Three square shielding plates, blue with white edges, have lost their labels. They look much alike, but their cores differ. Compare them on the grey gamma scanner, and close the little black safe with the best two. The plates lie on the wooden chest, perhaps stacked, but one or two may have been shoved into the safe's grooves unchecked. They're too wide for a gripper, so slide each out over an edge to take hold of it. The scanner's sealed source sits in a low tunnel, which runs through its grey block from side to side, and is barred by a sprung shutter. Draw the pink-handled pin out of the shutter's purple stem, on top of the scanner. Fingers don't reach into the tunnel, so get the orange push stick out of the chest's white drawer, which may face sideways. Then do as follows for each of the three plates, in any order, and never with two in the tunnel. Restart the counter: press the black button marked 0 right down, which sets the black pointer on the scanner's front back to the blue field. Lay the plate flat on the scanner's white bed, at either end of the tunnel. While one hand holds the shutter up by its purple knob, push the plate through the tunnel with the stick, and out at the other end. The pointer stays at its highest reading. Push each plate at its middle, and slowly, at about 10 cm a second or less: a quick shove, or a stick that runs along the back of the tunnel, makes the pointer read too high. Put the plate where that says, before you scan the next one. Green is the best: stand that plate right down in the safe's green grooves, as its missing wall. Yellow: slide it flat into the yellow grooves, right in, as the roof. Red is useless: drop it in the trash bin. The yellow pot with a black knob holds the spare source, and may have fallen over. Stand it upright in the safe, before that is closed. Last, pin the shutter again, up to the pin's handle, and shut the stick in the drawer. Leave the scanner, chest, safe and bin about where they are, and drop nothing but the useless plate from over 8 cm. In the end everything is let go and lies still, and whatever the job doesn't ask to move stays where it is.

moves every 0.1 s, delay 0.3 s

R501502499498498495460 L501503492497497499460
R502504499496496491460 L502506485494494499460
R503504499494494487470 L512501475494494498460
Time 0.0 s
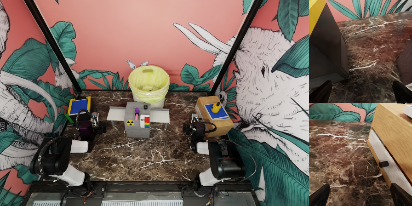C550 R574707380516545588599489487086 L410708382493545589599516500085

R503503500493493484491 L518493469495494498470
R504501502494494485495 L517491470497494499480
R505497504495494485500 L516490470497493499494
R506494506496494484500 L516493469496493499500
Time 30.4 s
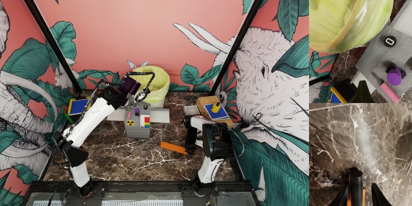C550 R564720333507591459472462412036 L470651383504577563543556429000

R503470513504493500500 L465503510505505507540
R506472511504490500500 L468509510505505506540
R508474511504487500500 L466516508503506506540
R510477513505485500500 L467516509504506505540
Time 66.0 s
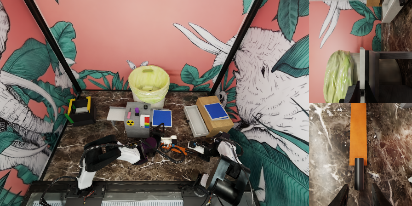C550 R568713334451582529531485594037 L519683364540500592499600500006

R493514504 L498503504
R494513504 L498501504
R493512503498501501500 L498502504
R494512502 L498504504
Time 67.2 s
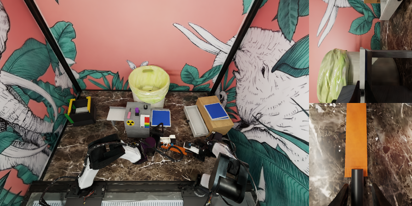C550 R564721336451582530531485594037 L518687367538499592500600501006

L497505499
L497505499
L497505499
L498503500
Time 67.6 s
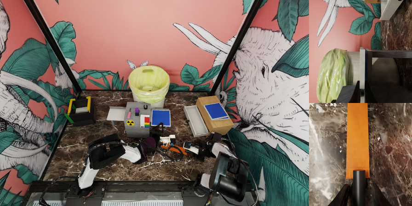C550 R563721336451582529532486594037 L518687367539499592500600501006

hold
hold
hold
hold
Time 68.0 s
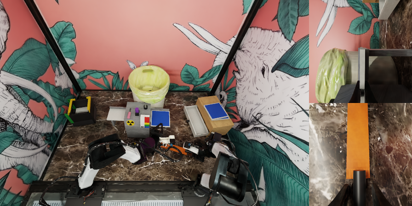C550 R563721336451582529532486594037 L517688367539500592500600501006

L499500500
L496501501
L493501502
L491500502
L489500502
L490500502
L488500503498498502496
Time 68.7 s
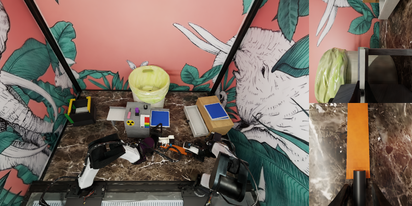C550 R563721336451582529532486594037 L516688367540499592501600501006

L486500503498497502496
L484500503498497502496
L487500503498497502496
L490500503498497502496
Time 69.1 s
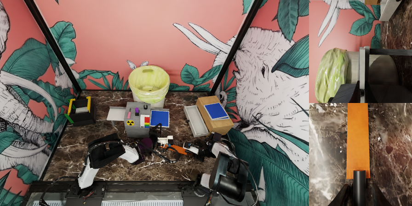C550 R563721336451582529532486594037 L515688367542498591502600502006

L492500503498497502496
L493500503498497502496
L493500503498497502496
L493500503498497502496
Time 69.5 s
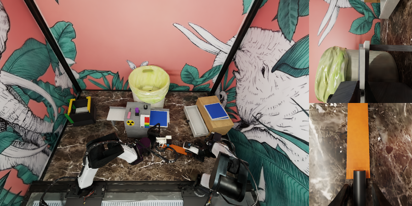C550 R563721336451582529532486594037 L513688367541498591502600501006

L494500502498497502496
L496500501
L498500500
hold
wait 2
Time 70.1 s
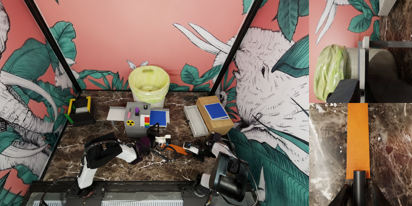C550 R563721336451582529532486594037 L512688368539500592500600500006

hold
hold
hold
R500500500500500500464 L501500499500501500530
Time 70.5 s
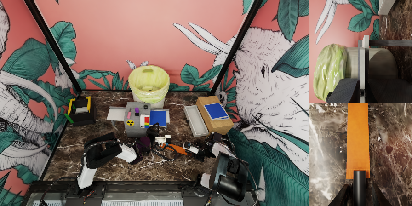C550 R563721336451582529532486594037 L511688368539500592500600500006

R500500500500500500464 L501500499500501500530
R500500500500500500483 L501499499500501500521
R500500500500500500483 L503498499
R500500500500500500483 L503498499
L503498499
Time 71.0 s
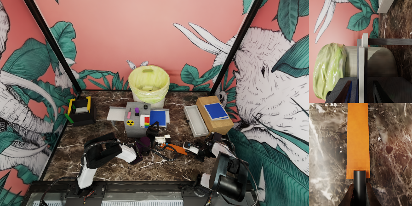C550 R563721336451582528532486594018 L511689368538501593499600499034

L502498500
L501497500501501499500
L498497497501499498500
L494498494500498498500
R500500499 L489504482497498498500
R500500499499500501490 L484508471494498498500
R499500498 L487507472494498498500
R497498493496500502490 L486500471491497495500
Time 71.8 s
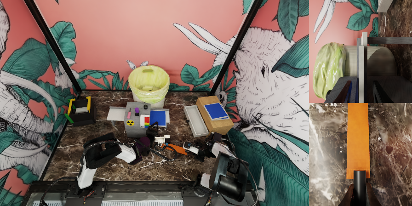C550 R563721336451582528532487594018 L509689367537502593499600498034

R495496489494500503490 L482494471488495493500
R495496488494500503490 L483495477489496494500
R495482489495499502490 L484489475487496490500
R497468492497498502490 L483490473484496489500
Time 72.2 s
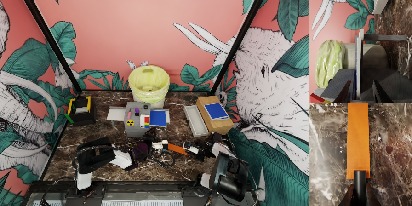C550 R563721335450582528532488594018 L505688357537507593503600491034

R499453496500495501490 L480488472481496487500
R501445497501493501490 L481484474480497485500
R503447496500492502490 L483493485481497487508
R505450495499492503490 L486501493482497490508
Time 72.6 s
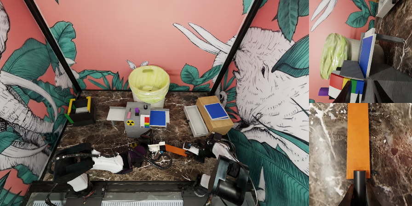C550 R562713334449583524529490595018 L500676346539513591523595477034

R506452496499492504490 L492503498483498491505
R507454500499493503490 L494501502484499490500
R509456504500493503490 L494497507485499489500
R510457507501494502490 L492495510485498488500
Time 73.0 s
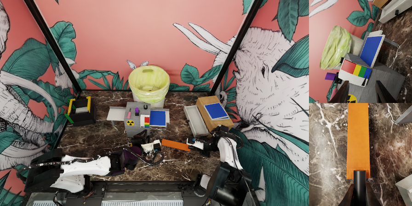C550 R566697335448583523522487597018 L495673343539522589536586463042

R507469504500496503490 L496497507489499492500
R508473509501497502490 L497497507488500491500
R510475516501498501490 L497497509487500490500
R513474523502498500490 L495494511487499489500
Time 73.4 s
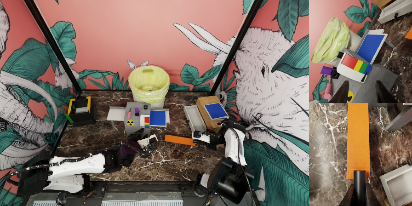C550 R569687339448582522517484597018 L492671346539528588546576455042

R514479531503499499490 L495490511487499488500
R513485534502499499490 L495490510486500487500
R513490535501500499490 L495492511486500487500
R511494539501500498490 L494492511486500487500
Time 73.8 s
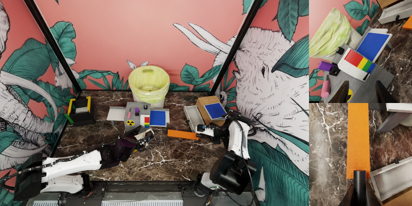C550 R574680346448582523515482597018 L489669349541534585555565448042

R511497541 L496492510486500487500
R511499543 L496491510486500488500
R510501545500501498490 L494489512486500486500
R508503546499500497490 L492487514485499485500
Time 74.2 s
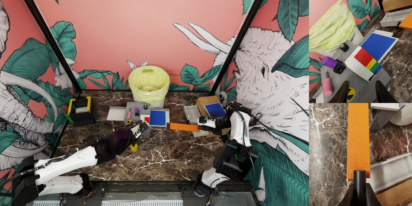C550 R577679358449583522512481597018 L485667353543539581564550442042

R505501535500500497490 L494490511488500488500
R496503524497498498490 L494488511487500487500
R487504515493495498490 L493487513486500485500
R488502511494496499490 L495489510489500488500
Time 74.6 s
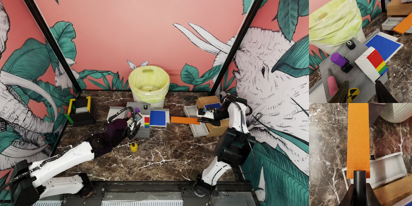C550 R579681372450584521509481598018 L480663359545543578573533440042

R493501505495498500490 L496488511490500489500
R500499498496501500490 L499492509491502490500
R502497498498502500490 L498491511491501490500
R502497500 L498493512493500492500
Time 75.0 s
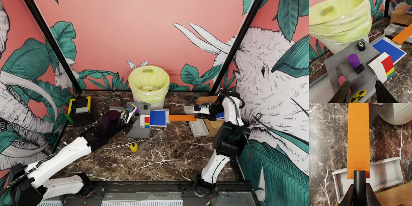C550 R575682376451586514502485599018 L476660362548545575578517440042

R503497500 L504499510494501495500
R502497500 L508504510495502497500
R502498500 L508506511496502499500
L508505512497501499500
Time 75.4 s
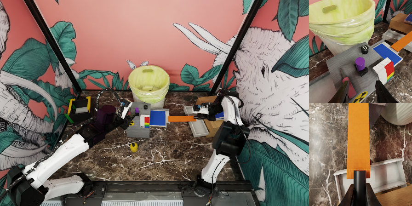C550 R575682376451586514503486599018 L474657365552545573580504440042

L507503513
L507501513499501499500
L506499512
L506496510
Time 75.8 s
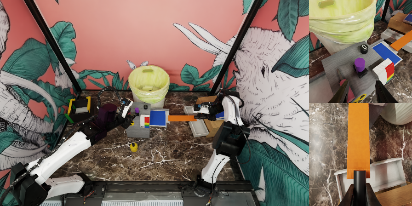C550 R575681376451586514504487599018 L475659367553548570580501440042

L505495508
L505495508
L505495508
L505495508
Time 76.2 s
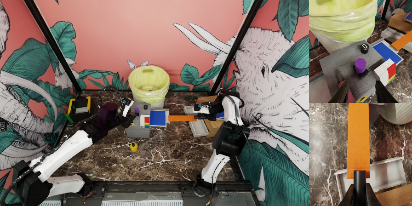C550 R575682376451586514504487599018 L476661368553549570580500439042

L504496507
L502497505
L501498502
L501498501
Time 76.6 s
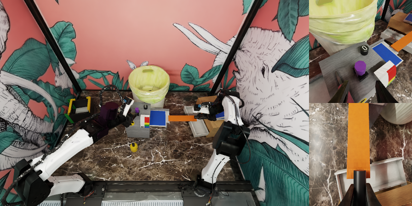C550 R575682376451586514504487599018 L477660369553548570579500439042

hold
hold
hold
hold
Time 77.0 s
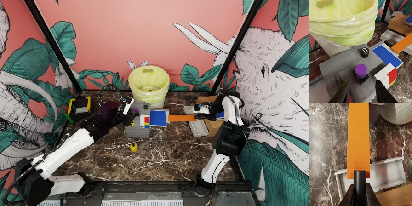C550 R575682376451586514504487599018 L477659370554547570579500439042

hold
L501502501
L503502503
L506505508
L507505510
L507505510
L506504508
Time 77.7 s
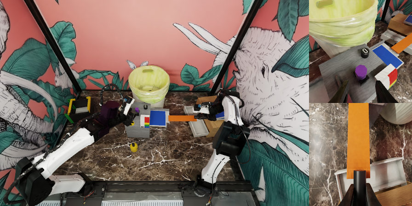C550 R575682376451586514504487599018 L478660371553548570579500439042

L505501507
L505501507
L505501507
L505502507
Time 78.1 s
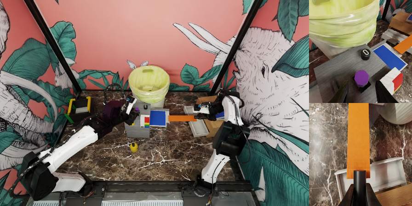C550 R575682376451586514504487599018 L480663374553548569579500439042

L504502505
L503500503
L501498502
L501498501
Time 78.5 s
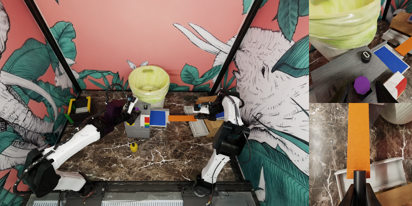C550 R575682376451586514504487599018 L481664375553548570579500439042

hold
hold
hold
R500502502499501500490 L500500500500500500460
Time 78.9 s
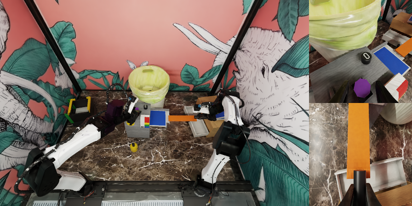C550 R575682376451586514504487599018 L481664376553547570579500439042

R500505502498501499490 L500500500500500500460
R497507503497501499490 L500500500500500500480
R494509503497502499490 L500500500500500500481
R490507503497502499490 L500500500499500500481
R486506502 L500500499
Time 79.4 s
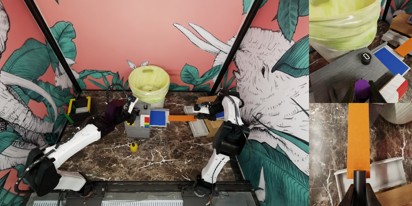C550 R576682376451586513505487599018 L481664376554547570579500439021

R481506500 L500494500
R480506498 L500487501
R479505498498501500490 L500480502
R477504497 L500477503
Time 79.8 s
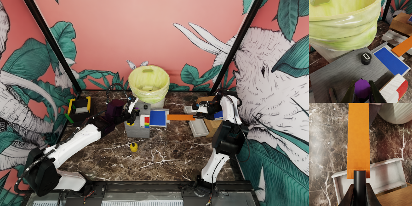C550 R573683378451586513506488599018 L481664376554547570579500439021

R475502497 L500484503
R473500497500501499490 L500488503
R473499497 L500488503503499498490
R474499497501501500490 L501488503503499497490
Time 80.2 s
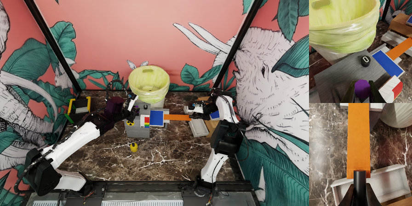C550 R565685378450586512506490599018 L481660376553551568579500438021

R474499498 L500488503503499497490
R474499498 L501488503503499497490
R472498498 L501488503503499497490
R471498498501501500490 L500488503503499498490
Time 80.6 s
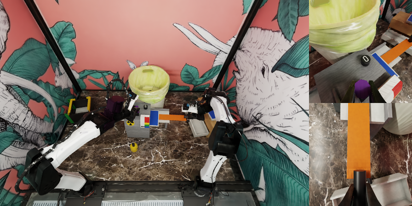C550 R559686379449585512506490599018 L481660376553551568579500438021

R473497498 L501488503503499498490
R474497498 L501489503503499497490
R474497497 L501489502503500497490
R474497497501501500490 L501489502504500497490
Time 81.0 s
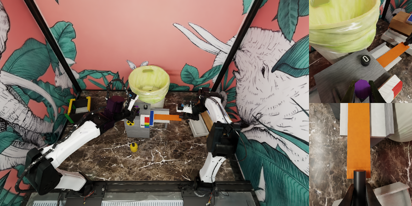C550 R550687379448585511506490599018 L481660376553551568579500438021

R474498497 L501489502503500497490
R474498498 L501489502503500497490
R474498498 L501490502503499497490
R473498498 L501490503503499498490
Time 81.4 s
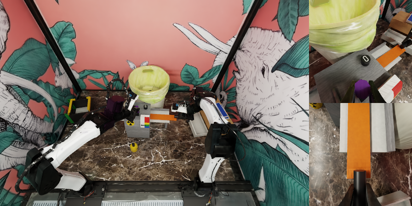C550 R542687379448585511506491599018 L481660376553551568579500438021

R474498497 L501490502503499498490
R474498498 L501490502503500497490
R474498498 L501490502503500498490
R474499499 L501490502503500498490
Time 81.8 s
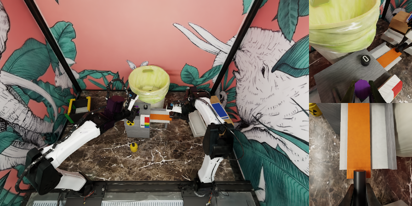C550 R535687379448585511506491599018 L481660376553551568579500438021

R474499499 L501490502503500498490
R475499500502501500490 L501491502503500498490
R475499501 L501491502503500498490
R475499502 L501491502503500498490
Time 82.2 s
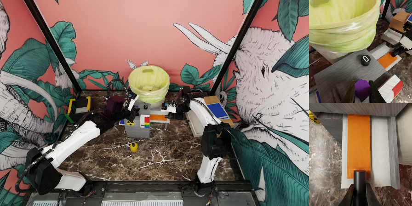C550 R528687379448585510506492599018 L481660376553551568579500438021

R474499503 L501491502503500498490
R473500505 L501491502503500498490
R474499506 L501491502503500498490
R476500507 L501491502503500498490
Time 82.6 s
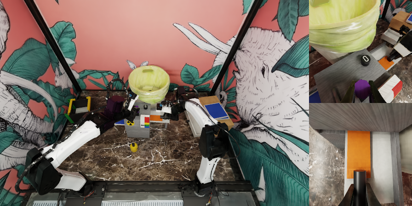C550 R520687378448585510505492600018 L481660376553551568579500438021

R480500507 L501491502503500498490
R486500507 L501491502503500498490
R488500506502501500490 L501492502503500498490
R488500506 L501492502503500498490
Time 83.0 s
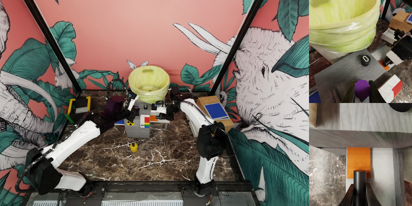C550 R514687378448585510505492600018 L481660376553551568579500438021

R486500506 L501492502503500498490
R485500505 L501492502503500498490
R485500504503500500490 L501492502503500498490
R488500504503500500490 L501492502503500498490
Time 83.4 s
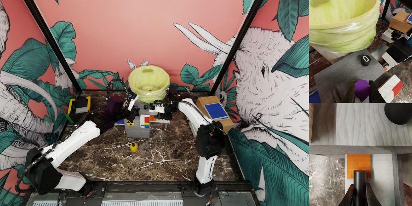C550 R511687378448585509506492600018 L481660376553551568579500438021

R491500505503500500490 L501492502503500498490
R493500505503500500490 L501492502503500498490
R493500505503500500490 L501492502503500498490
R493500505503500500490 L501492502503500498490
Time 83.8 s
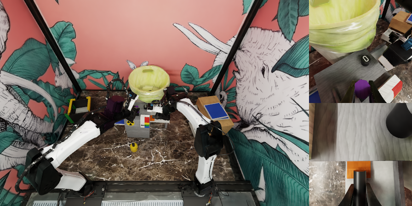C550 R510687378448585509506492600018 L481660376553551568579500438021

R494500505 L501492502503500498490
R494500504 L501492502503500498490
R497500503 L501492502503499498490
R499500502 L501492502503499498490
L501492502503500498490
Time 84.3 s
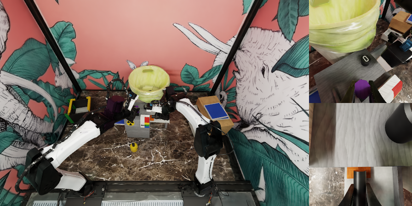C550 R508687379448585511505491599018 L481660376553551568579500438021

L501492502503500498490
L501492502503500498490
L501492502503500498490
L501492502503500498490
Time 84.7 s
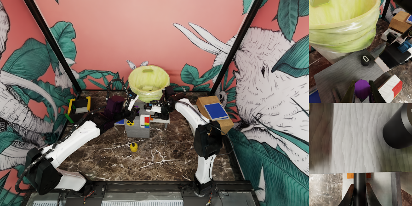C550 R508687380448584512505490599018 L481660376553551568579500438021

L501493502503500498490
R507500497500498500490 L501493502502500498490
R513501495500496500490 L502493502503500498490
R527501493500496500490 L502493502503500498490
R540501490499496500490 L501493502503500498490
R543501490498497499490 L502493502503500498490
R548501489498498498490 L502493502503500498490
